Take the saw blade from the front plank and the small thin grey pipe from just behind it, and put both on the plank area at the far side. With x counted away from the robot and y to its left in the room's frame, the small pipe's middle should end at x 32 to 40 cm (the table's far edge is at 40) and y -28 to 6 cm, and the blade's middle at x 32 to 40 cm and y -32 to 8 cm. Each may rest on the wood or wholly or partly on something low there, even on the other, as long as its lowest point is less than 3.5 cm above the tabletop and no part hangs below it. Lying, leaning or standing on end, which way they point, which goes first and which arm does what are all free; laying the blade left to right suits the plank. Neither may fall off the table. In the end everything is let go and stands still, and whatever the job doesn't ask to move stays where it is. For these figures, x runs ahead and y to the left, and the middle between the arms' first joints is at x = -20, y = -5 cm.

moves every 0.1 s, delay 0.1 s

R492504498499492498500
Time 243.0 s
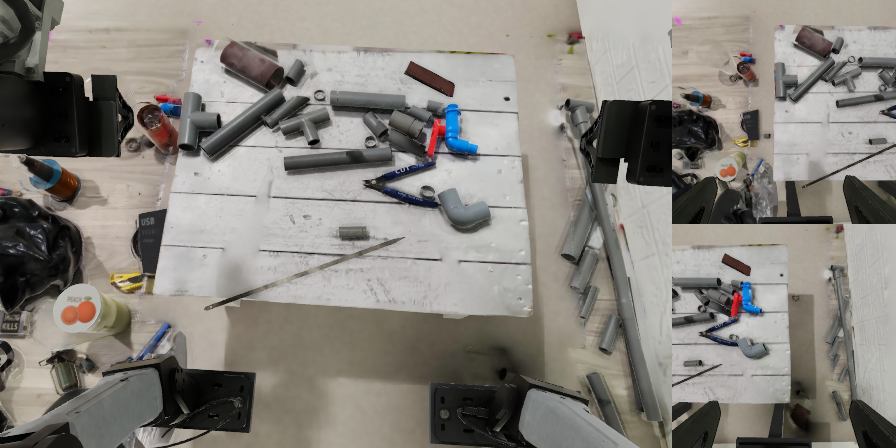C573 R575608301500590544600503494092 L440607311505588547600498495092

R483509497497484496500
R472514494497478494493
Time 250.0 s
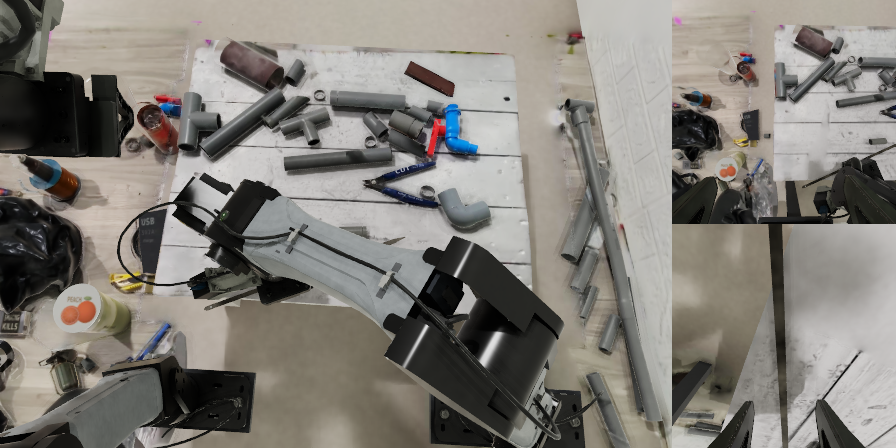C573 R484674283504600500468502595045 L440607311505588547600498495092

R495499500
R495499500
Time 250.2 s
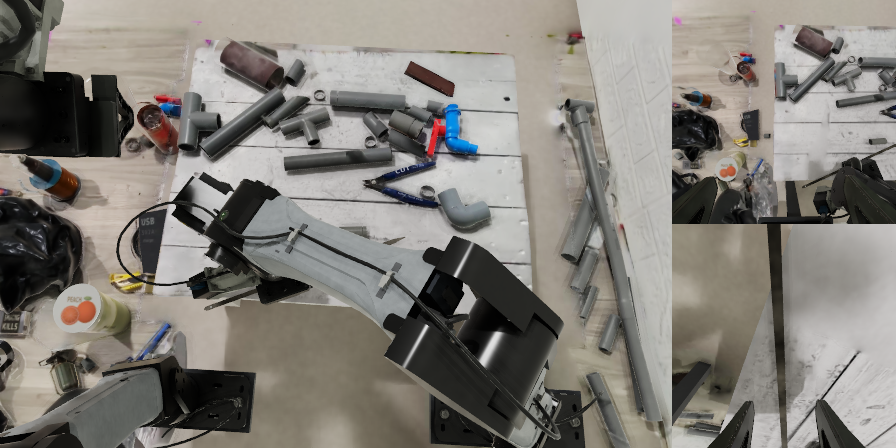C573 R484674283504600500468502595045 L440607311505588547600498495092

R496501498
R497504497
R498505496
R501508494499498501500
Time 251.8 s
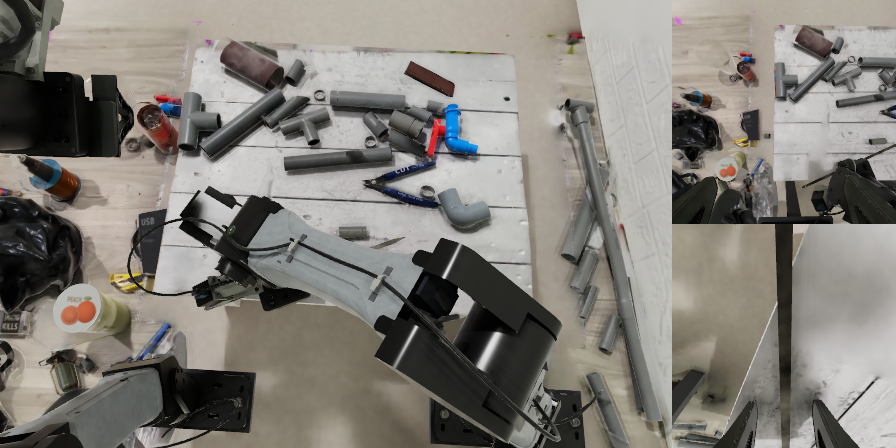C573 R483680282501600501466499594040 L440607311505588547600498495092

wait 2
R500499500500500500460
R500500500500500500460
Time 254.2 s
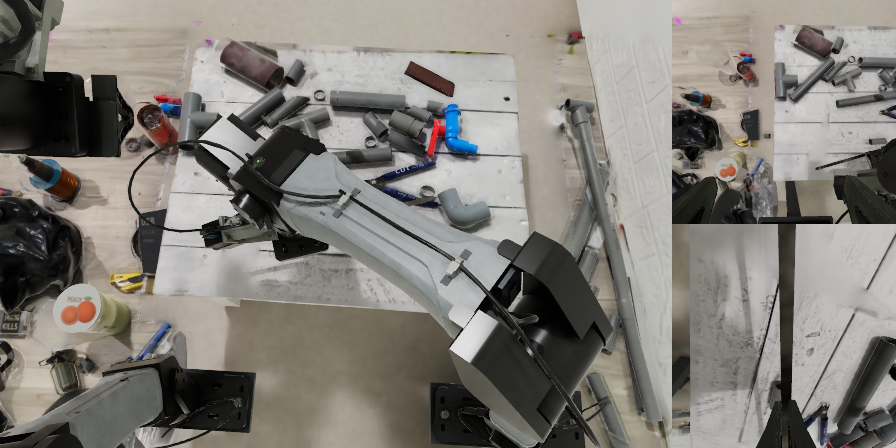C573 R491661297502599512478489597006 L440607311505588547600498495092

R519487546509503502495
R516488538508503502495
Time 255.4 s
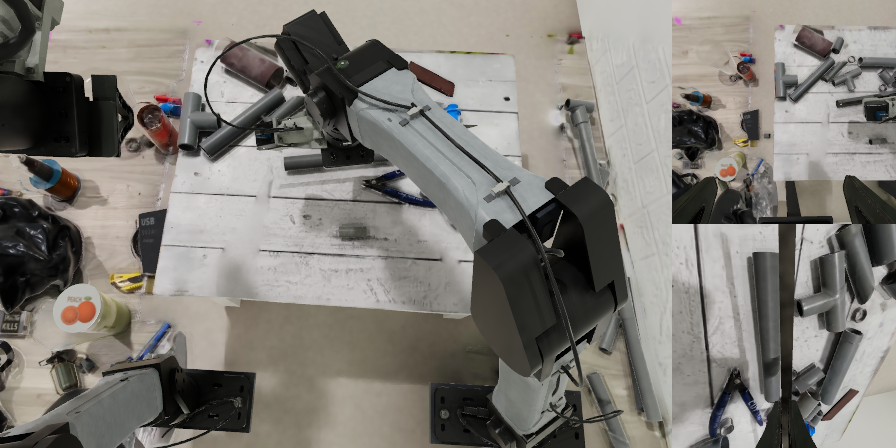C573 R506659330500596529490472595006 L440607311505588547600498495092

R522496546507504499495
R519497536506503499495
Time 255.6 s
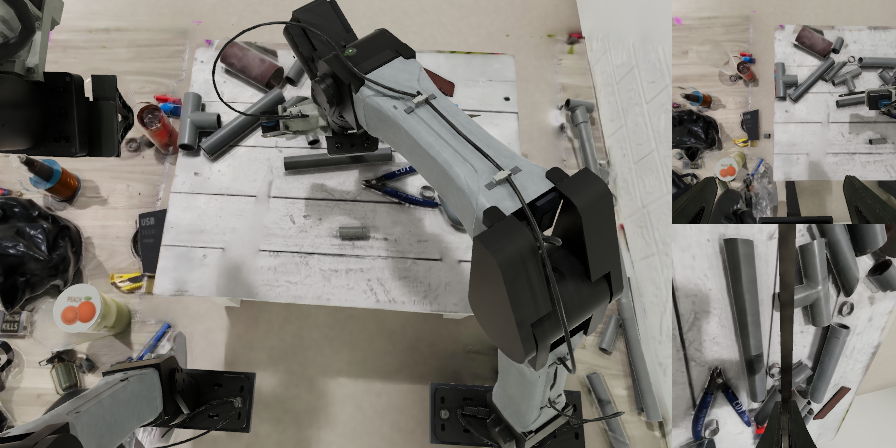C573 R508659336500595531492469595006 L440607311505588547600498495092

R520497536506503499495
R520495538507503499495
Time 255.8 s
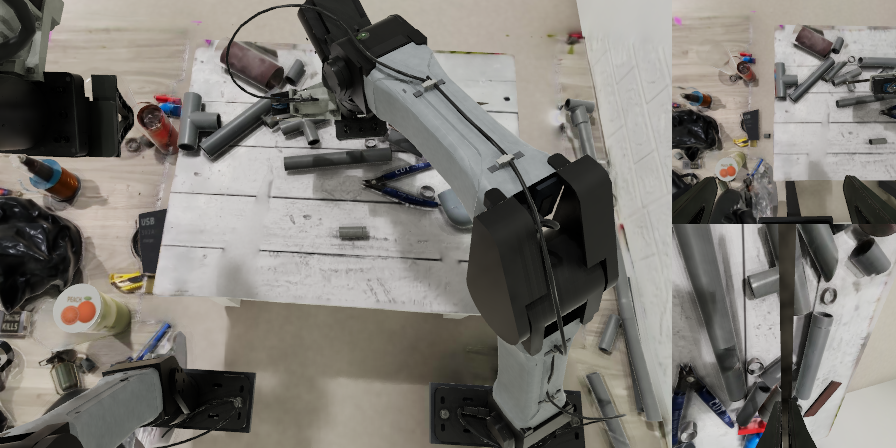C573 R511659341501594533494467594006 L440607311505588547600498495092

R523495546508505500495
R521497535506504499495
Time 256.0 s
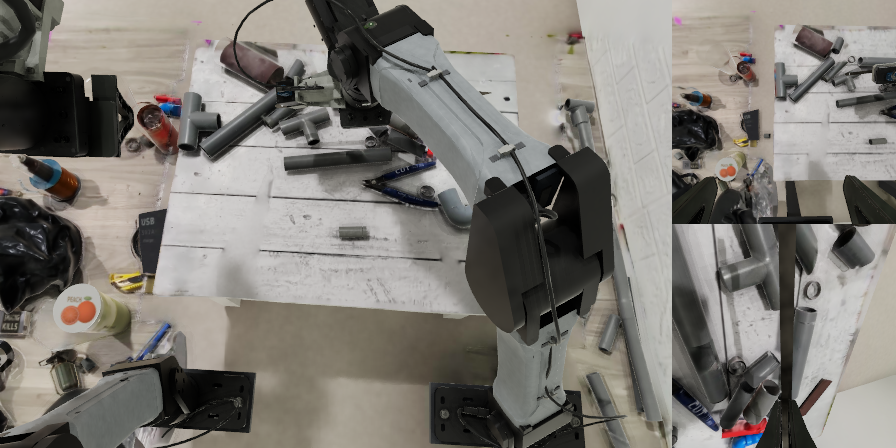C573 R513659347501593536496464593006 L440607311505588547600498495092

R521498535504503499495
R520499538503502498495
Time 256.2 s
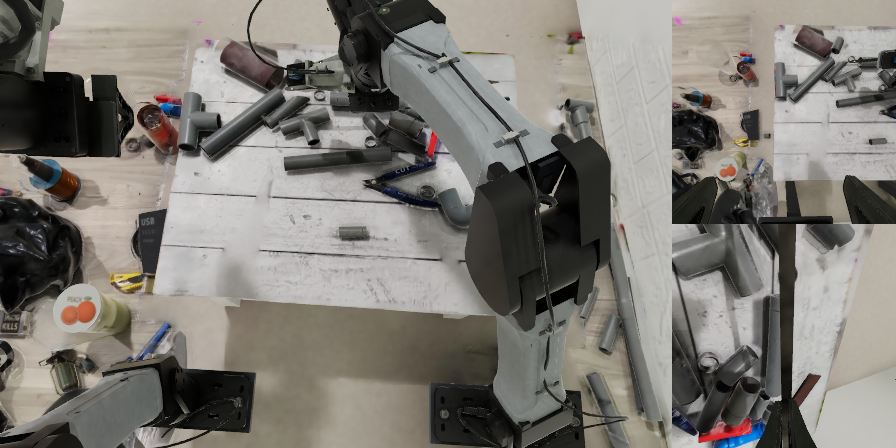C573 R516659352501592538498462592006 L440607311505588547600498495092

R524499543503502499495
R522502532
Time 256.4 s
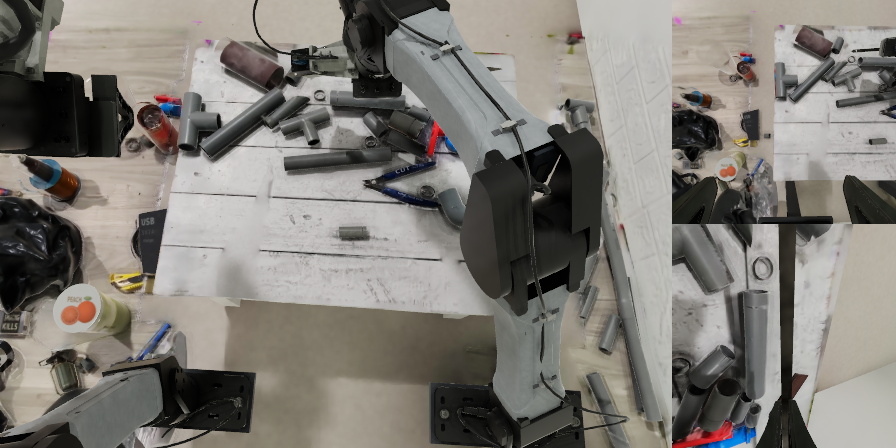C573 R517659359502591541499459591006 L440607311505588547600498495092

R519512527
R516520526
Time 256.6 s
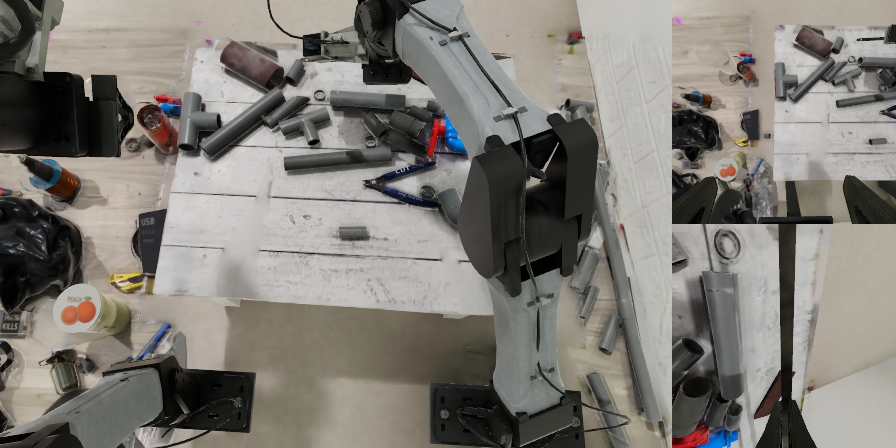C573 R521660364503591541500459591006 L440607311505588547600498495092

R516527528
R514522522
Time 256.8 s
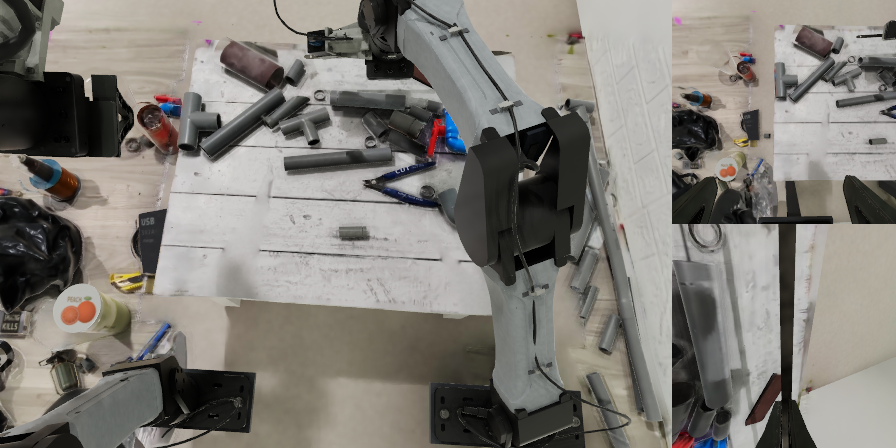C573 R523663368503591541500459591006 L440607311505588547600498495092

R511520516
R506517513
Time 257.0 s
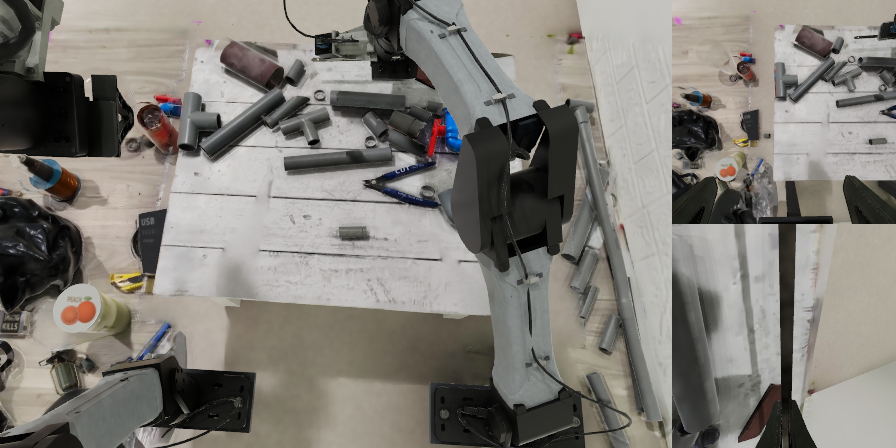C573 R525669371504592540499460592006 L440607311505588547600498495092

R504518510
R506523505
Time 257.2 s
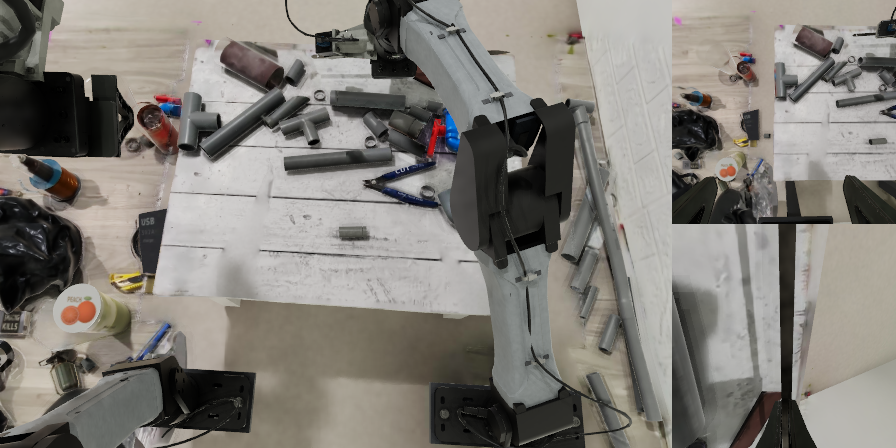C573 R524669373503590543499457590006 L440607311505588547600498495092

R508524501
R509524499497501499495
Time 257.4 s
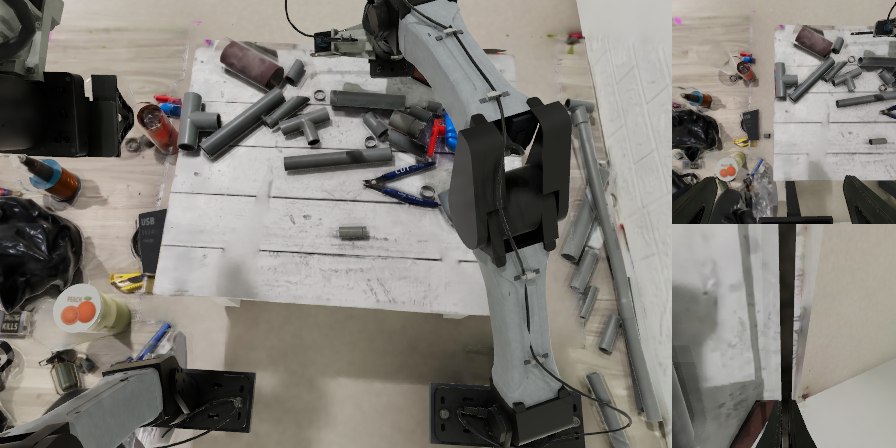C573 R524671374503590544499456590006 L440607311505588547600498495092

R509522499
R509521499
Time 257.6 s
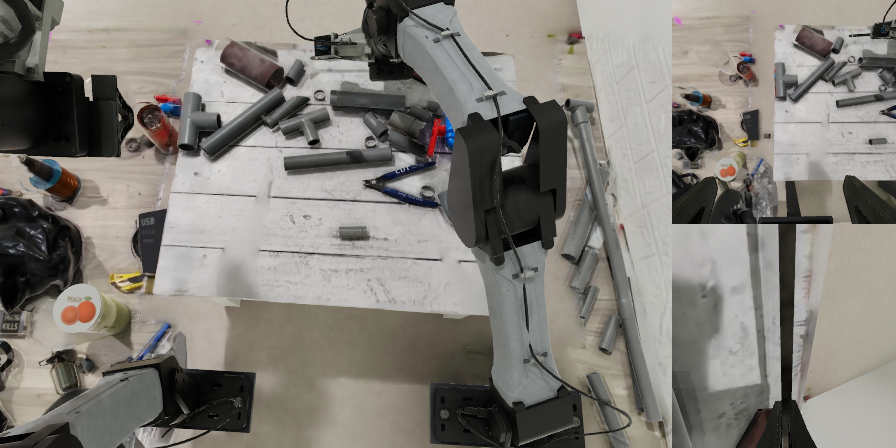C573 R524673375503590543499457590006 L440607311505588547600498495092

R510521499
R510521499497501499495
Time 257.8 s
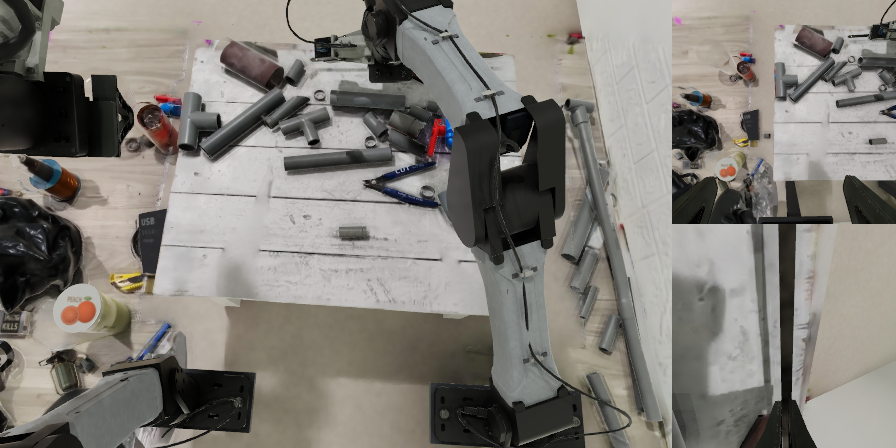C573 R524675375503590544499456590006 L440607311505588547600498495092

R510521499497501499495
R510518498
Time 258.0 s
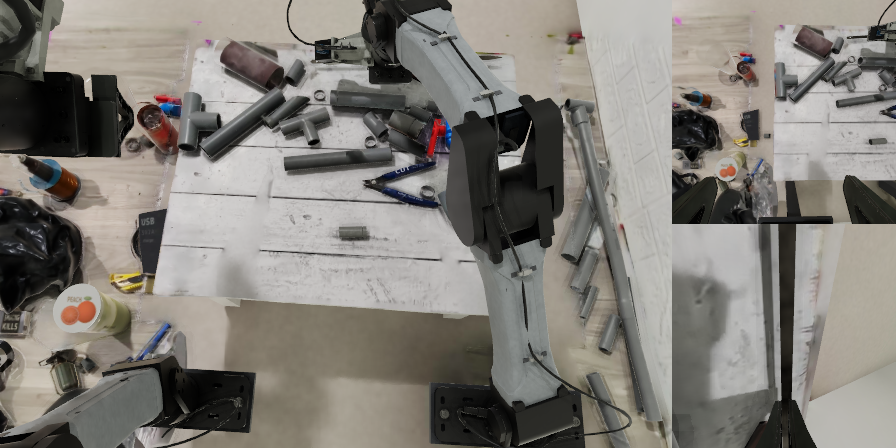C573 R524676375503590544499456590006 L440607311505588547600498495092

R510516498
R509513498
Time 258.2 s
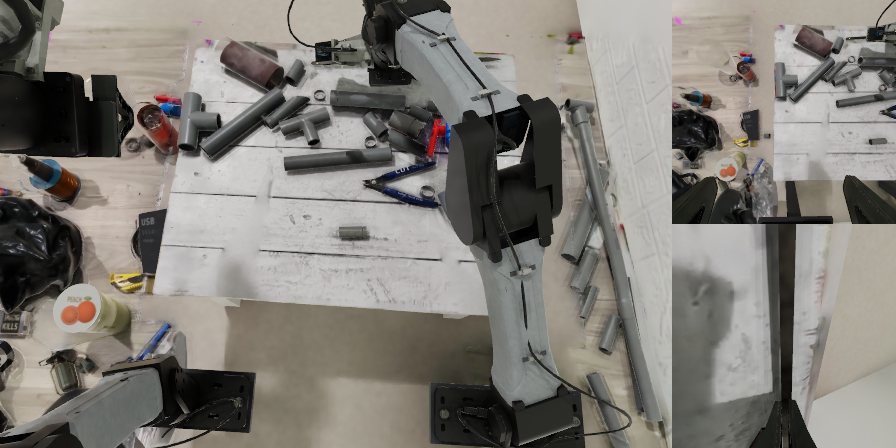C573 R524678375503590543499457590006 L440607311505588547600498495092

R509512498
R509511498
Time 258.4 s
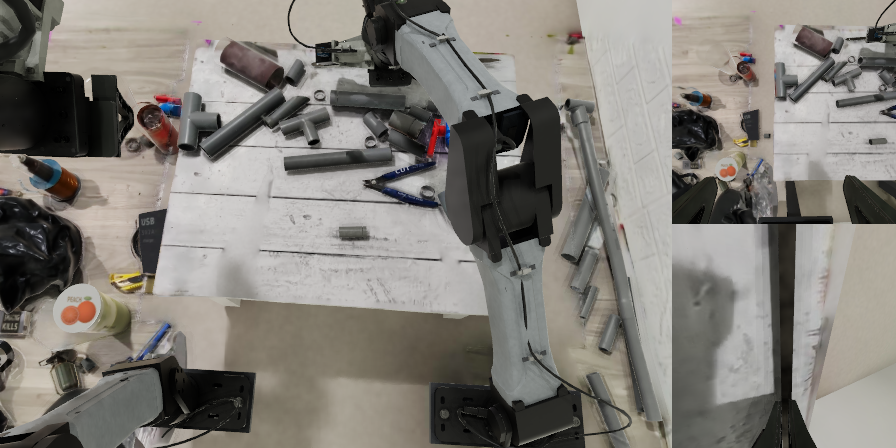C573 R524678375503590543499457590006 L440607311505588547600498495092

R509511498
R509511498
R509511498
R508509499
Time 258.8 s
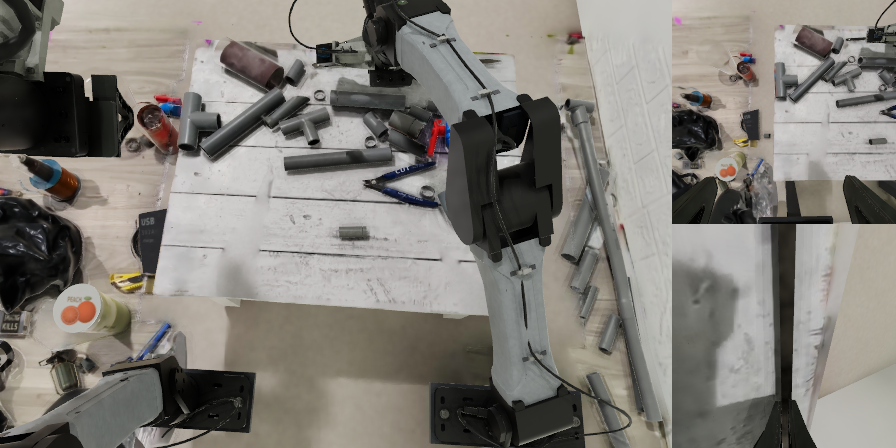C573 R524679375503590543499457590006 L440607311505588547600498495092

R505506499
R503505499
